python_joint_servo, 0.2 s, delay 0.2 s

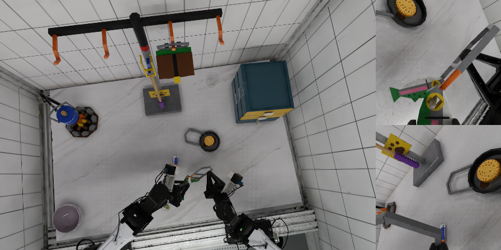R joints 42 50 12 15 26 65, 266 -164 140, 91 24 -35, -13 -63 -77, 4. L joints -50 88 58 -11 15 -38, 241 -57 165, 26 -72 -64, -43 -68 59, 27. Camera 283 -74 1164, 19 -3 -98, -14 -99 0
right.servo_j([0.735, 0.881, 0.218, 0.264, 0.448, 1.141])
right.gripper.move(0.004)
left.servo_j([-0.879, 1.543, 1.009, -0.189, 0.254, -0.660])
left.gripper.move(0.027)

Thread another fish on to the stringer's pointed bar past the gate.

right.servo_j([0.735, 0.881, 0.218, 0.264, 0.447, 1.142])
right.gripper.move(0.000)
left.servo_j([-0.922, 1.594, 0.945, -0.038, 0.212, -0.694])
left.gripper.move(0.017)
